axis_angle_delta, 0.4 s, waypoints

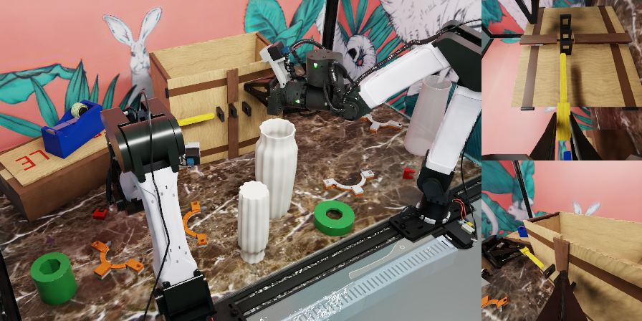R 373 -48 218, 83 54 -12, 54 -84 -2, 0. L 410 146 156, 63 -78 1, 1 0 -100, 17. Camera -474 480 797, 67 -40 -62, -51 -86 0

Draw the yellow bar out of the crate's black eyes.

right position: 0.1 0.5 1.4; rotation: 0.33 -0.69 0.65 2.3
left position: 0.2 0.1 -0.6; rotation: 0.06 0.81 0.59 1.7; gripper: 0.3
